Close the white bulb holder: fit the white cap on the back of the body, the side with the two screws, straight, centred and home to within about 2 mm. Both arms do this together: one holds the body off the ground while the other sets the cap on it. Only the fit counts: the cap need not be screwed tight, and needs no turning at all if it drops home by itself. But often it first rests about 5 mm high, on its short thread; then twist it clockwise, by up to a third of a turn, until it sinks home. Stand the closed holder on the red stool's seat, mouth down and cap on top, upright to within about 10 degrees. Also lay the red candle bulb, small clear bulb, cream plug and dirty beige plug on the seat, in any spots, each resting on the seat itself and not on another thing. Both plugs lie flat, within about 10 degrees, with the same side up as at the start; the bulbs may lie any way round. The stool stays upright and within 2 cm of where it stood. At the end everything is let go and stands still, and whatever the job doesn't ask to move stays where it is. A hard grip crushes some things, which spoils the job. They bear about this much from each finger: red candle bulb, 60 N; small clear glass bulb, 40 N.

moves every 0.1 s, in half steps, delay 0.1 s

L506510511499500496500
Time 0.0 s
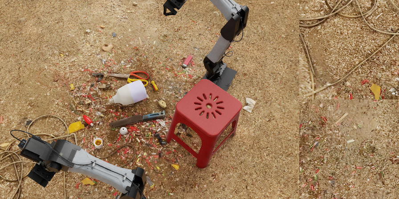C558 R523790556461590522549500587092 L412788363459588525548498588093

L510520524497500491500
L522544550495502481485
L530562572492500474485
L540580588489496468482
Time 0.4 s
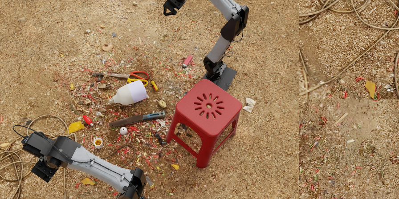C558 R523790556461590522549500587092 L415792369465590525551497586082

L545586591487492467489
L549588592485488469491
L549586594484486473500
L549586594484484477500
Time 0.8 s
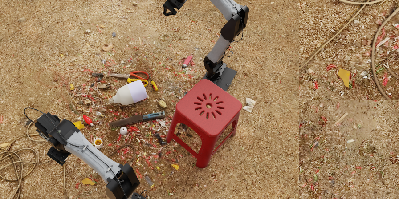C558 R523790556461590522549500587092 L424807385484597517554494584066

L551586592483484481500
L555588591483482483500
L559588591484482485500
L559584583486482489500
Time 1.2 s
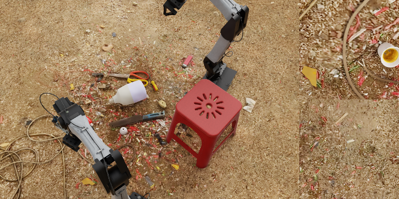C558 R523790556461590522549500587092 L434822402495600507552496585065

L558580577485482491500
L543560556489484494500
L527542543492484497500
L509516528500488502500
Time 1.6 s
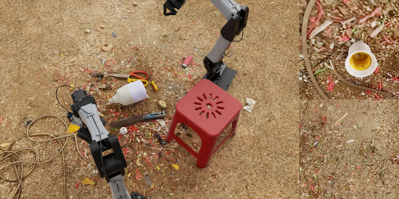C558 R523790556461590522549500587092 L444835413502600497548502587065

L501502520504492503500
L495494515506494503500
L496494513504496503500
L496494513
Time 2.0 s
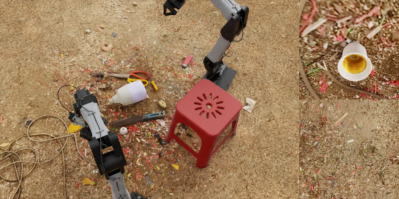C558 R523790556461590522549500587092 L445837414502600496545503589065

L496494513
L496494513
L496494513
L496494510
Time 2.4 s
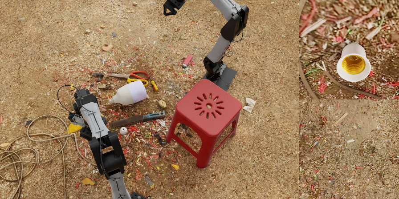C558 R523790556461590522549500587092 L445837415502600497544502590065

L497496506
L497498504
hold
hold
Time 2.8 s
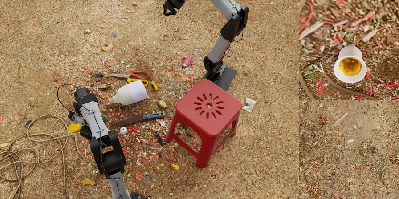C558 R523790556461590522549500587092 L444836416501600498544502590065

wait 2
L500508500
L500516500
L500538498
L504558490
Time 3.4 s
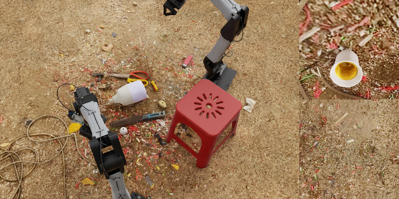C558 R523790556461590522549500587092 L443837418499600501544500590065

L508576479490500496500
L511582473489500496500
L511570473489500496500
L511558471489500494500
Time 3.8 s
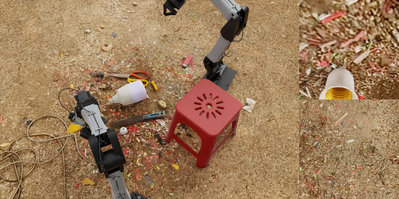C558 R523790556461590522549500587092 L443845419498600502544499590065

L511542473491500494500
L511534473490500496500
L510526475490500496500
L510524475490500496500
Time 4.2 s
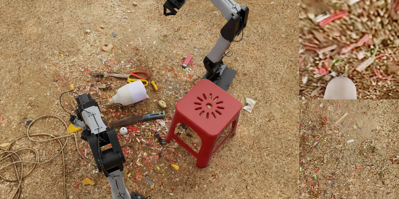C558 R523790556461590522549500587092 L443849419499600501544499590065

L510522475491500494500
L510520475493500495500
L510520475493500495500
L510520475493500495500
L509514481494500497500
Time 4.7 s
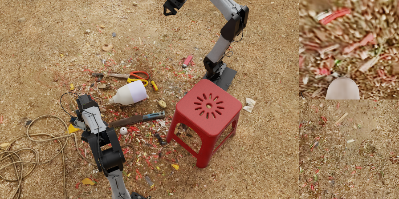C558 R523790556461590522549500587092 L443851418499600500544501590065

L506506491
L503502494
hold
hold
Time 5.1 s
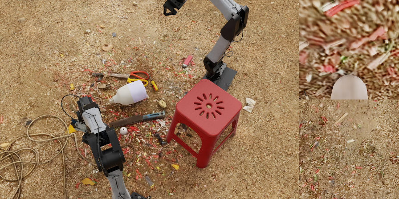C558 R523790556461590522549500587092 L444853416500600497544502590065

hold
L500496502
L500496502
R490506488492502501500 L500496502502500500493
R478512476484504501500 L500496502502500500493
R450524447465512502493 L500498502500500500486
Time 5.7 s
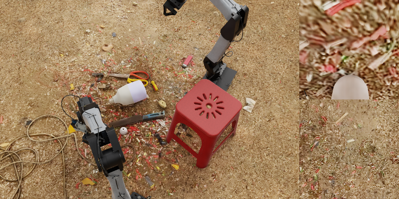C558 R523790555462590521550501587092 L444853416500600497544502590060

R428530421450520506493 L500498500500500500486
R410534397436528505486 L500498502500500500486
R404532386430536504486 L500498500500500500486
R401530380425540499486 L500498502500500500486
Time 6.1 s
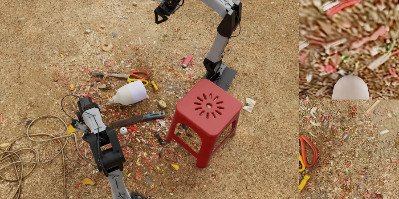C558 R512797543465593502554519582078 L444853416500600497544502590041

R399524377423544497486 L500498502500500500486
R396518375424546493488 L500486502500500500493
R396512373424544491494 L500476502502500500493
R396506371425544487500 L503448521510498504493
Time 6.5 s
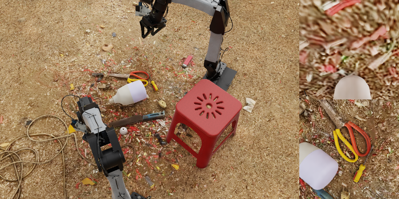C558 R496806523468591475568541561059 L444853415501600497544503590039

R399500369426544483500 L503422539517496507490
R399496367424542479500 L509398579534492516490
R401496365425538475500 L517390604545488522490
R408494373426536471500 L524402620553482523490
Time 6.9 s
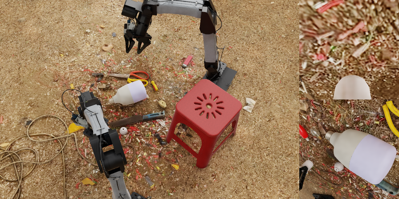C558 R479812503469582451581549531059 L446844421498600504543497590039

R414492376428532469500 L522414632557476524490
R435484404442526474500 L524426634555470524490
R454478425453518478500 L524432634555466522490
R473472457470512487500 L523438628554466519490
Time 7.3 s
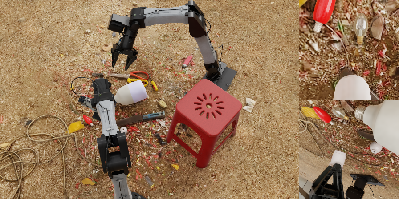C558 R467816486471569433590543505059 L453832443485593534539474588039

R482470477481508495500 L517448615548466516490
R488472486488504500500 L508466585532470512490
R488474490491502503500 L502474561525474508490
R488476490493500505500 L491478539515482507490
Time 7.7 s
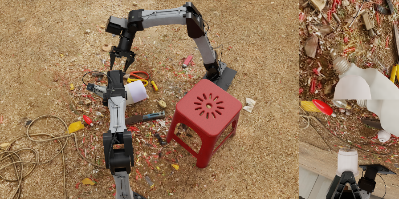C558 R465815483472565429593537497059 L458825460474581553531455584039

R488476490495500505500 L489482527509488506490
R491482492495498505500 L489486518505492505490
R495490493 L491492517505494505490
R498498498 L493492517504494503490
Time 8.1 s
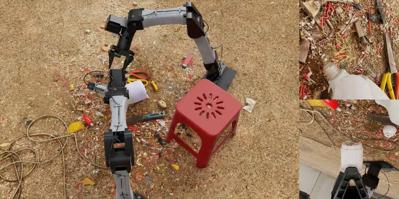C558 R464812482470562428592539496059 L457824462470578555528452583039

L493494515504496503490
L496496511
L499496506
L499496506
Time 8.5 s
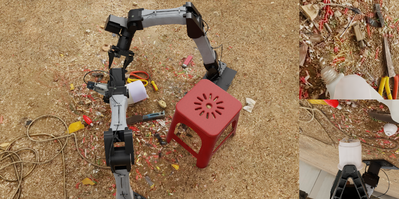C558 R464812482470562427592539496059 L457823463468577555527452583039

L501496504
hold
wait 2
R497506493
R494510487502502500500
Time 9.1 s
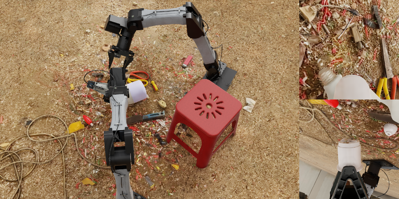C558 R464812482470562427592540496059 L457823463468577555527451583039

R491526472
R488546461503504492500
R489568456504506489500
R490584454505508483500
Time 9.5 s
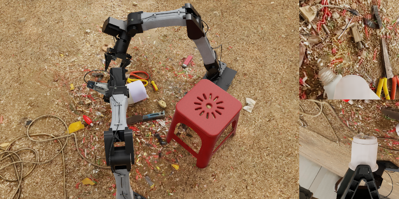C558 R460812476467559427589546497059 L457823463468577555527451583039

R491584458507510483500
R490578462507510483500
R495566473507510485500
R499558482504510487500
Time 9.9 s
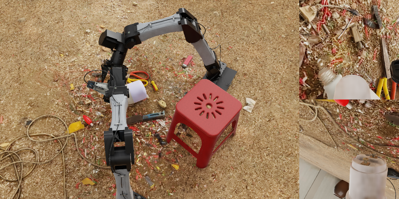C558 R456820467467561428589545497059 L457823464468577555527451583039

R503550492504508487500
R505542497504506487500
R508536499504506489500
R508528503504506490500
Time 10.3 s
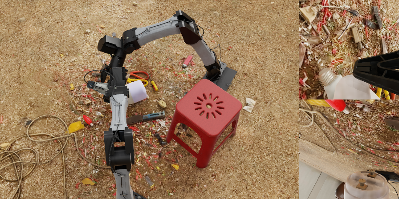C558 R455825465467562428590543496059 L456823463468577555527451583039

R507522505505504493500
R509524506505504493500
R509524506505504493500
R509522506503502492500
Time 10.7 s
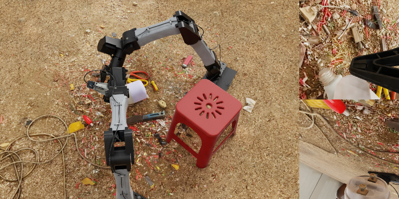C558 R455825465467563429590542495059 L456823463468577555527451583039

R508514503
R506508503
R504506503
hold
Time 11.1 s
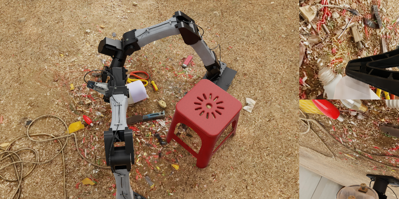C558 R456828465468564430591540495059 L457823464468577555527451583039

hold
hold
R502500498500500500492
R505498497500500500492
R504498499500500500484
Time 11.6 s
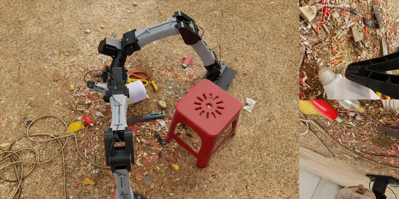C558 R456828465469565430592540495053 L457823464468577555527451583039

R502496498500500502484
R500492498500500502484
R500492498500500502484
R501490496500500502484 L494500499
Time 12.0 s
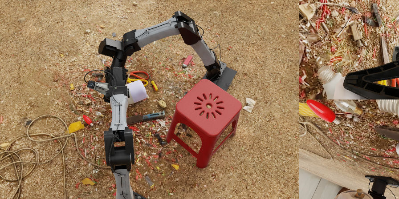C558 R457829465469565431592539495033 L457823464469577556527451583039

R501492496500500502484 L494500499
R500492498500500502492 L496500499
R500492498500500502492 L496498499
R500492498500500502492 L496498499
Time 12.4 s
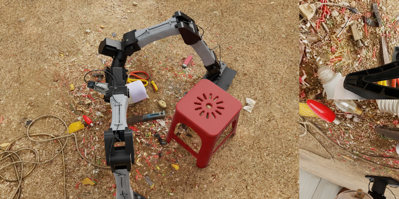C558 R457829465469565431592539495033 L457823464469577556527451583039

R501492496
R500492498
R500492498
R500492498
R500492498
R500492498 L498500500500500502514
R500494498 L498498500500500502509
R500494498 L500498500500500502505
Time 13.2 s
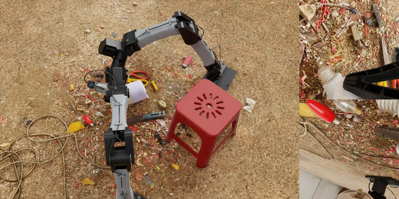C558 R457829465469565431592539495033 L457823464468577556527451583045

R499494504
R499494506 L503492492
R499496504 L507484485
R499496504 L514472464496500499500
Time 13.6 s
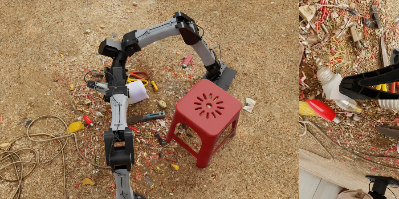C558 R457828464469565431592539495033 L457823464468577556527451583048

R499496504 L522458445494500497500
L529468424490504488507
R497500506 L531492402481506482507
R499502508507500509490 L537550393465510470506
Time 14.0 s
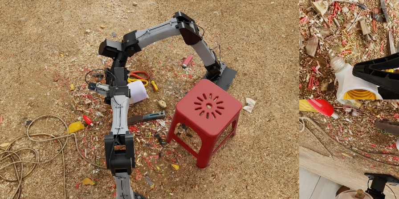C558 R457828463469564430592539496033 L459819456469580551527456586052

R501502504511496516490 L547602392450514459500
R506506501523490530490 L550630399445514452500
R511508496533484542490 L550632407446514450500
R515514494542480552490 L546614423455512456500
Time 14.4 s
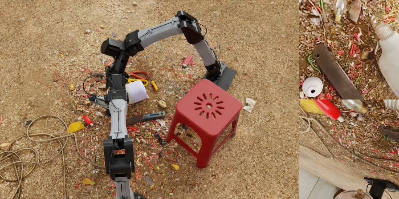C558 R457828465464565433588548499032 L464829441485593533525471593056

R516516491549476559490 L542590434464512463500
R515518493555476560490 L531556450476508474500
R517520497557476560490 L523536463485506483500
R514518498559476561490 L516530468486504487500
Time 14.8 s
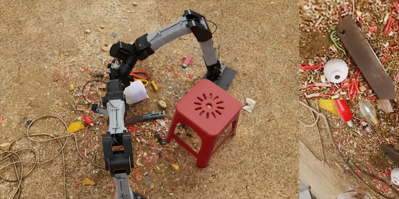C558 R460828463451564441567571521032 L468839435499598520525481595056

R516518501561478559490 L514530468486504489500
R516518501563480559490 L512530468488502490500
R518516501563480559490 L511528469487502492500
R518514503563482559490 L508522475489502492500
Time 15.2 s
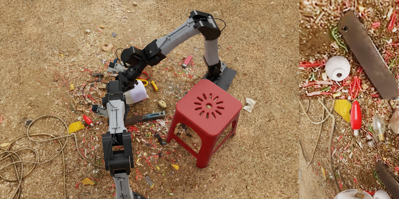C558 R463829462436559451537580548032 L469840434501598518526482595056

R520514503565484558490 L504510487495502495500
R524514504567484556490 L501506494
R526512502567486556490 L501504496
R528510503569488557490
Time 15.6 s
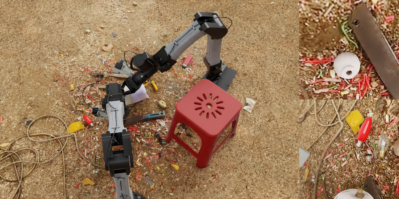C558 R467828461423548458505570572032 L470842432504599515526484595056

R532510503570490555490
R536510504572492553490
R538508504572494553490
R540504505574496553490
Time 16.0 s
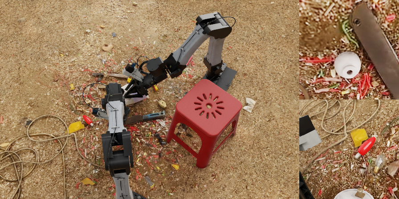C558 R473827460413532464479543588032 L470842432504599515526484595056

R544506503574498551490
R544506503573500547490
R544506503571502545490
R534510506561504535490
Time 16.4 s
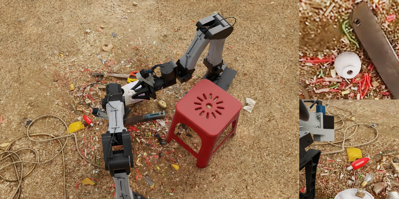C558 R481823459407515467468505594032 L470842432504599515526484595056

R524518504551504523490
R510526502535504510490
R504528499522504502490
R500528498514504498490
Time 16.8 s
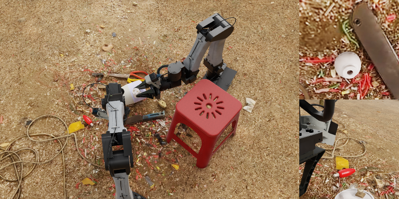C558 R484821460405506470469481593032 L470842432504599515526484595056

R501530496509502495490
R501530496507502495490
R501530496507502493490
R501526496505502495490
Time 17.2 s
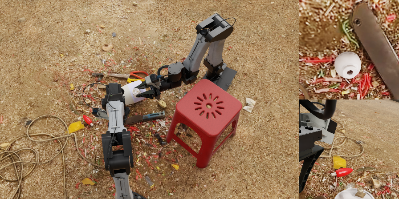C558 R484822460405507471470478593032 L470842432504599515526484595056

R500516498
R498510500
hold
hold
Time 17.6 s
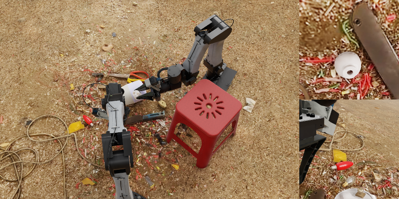C558 R485825460405509472470477593032 L470842432504599515526484595056

hold
L502510500
L502518502
L502540502
L502554511
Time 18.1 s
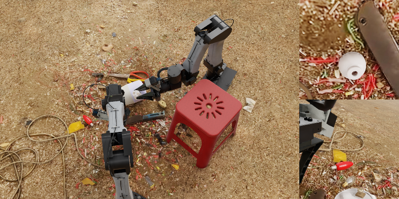C558 R485825460405509472470477593032 L470844431505599514526486596056

L505564509
L505564507
L505552507
L505540509
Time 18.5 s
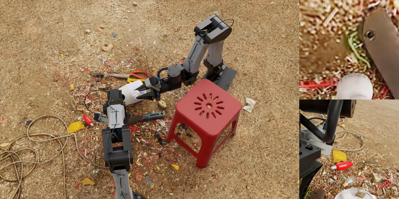C558 R485825460405509472470477593032 L470855432505599513526486596056

L505524509
L503514509
L503506507
L503502509
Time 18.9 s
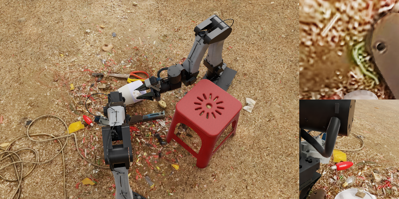C558 R485825460405509472470477593032 L470859432505599513526487596056

L503500509
L503500509
L503500509
L503498509
L503498505
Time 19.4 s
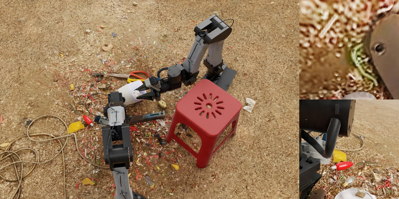C558 R485825460405509472470477593032 L470860432505599513526486596056

L503500505
L504500503
hold
hold
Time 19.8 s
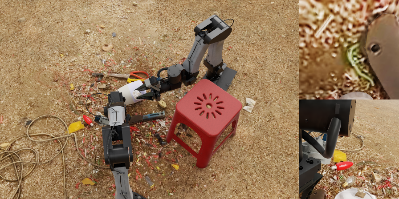C558 R485825460405509472470477593032 L470860433504599514525485596056

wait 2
L500500500500500500494
L500500500500500500494
L500500500500500500488
L500500500500500500488
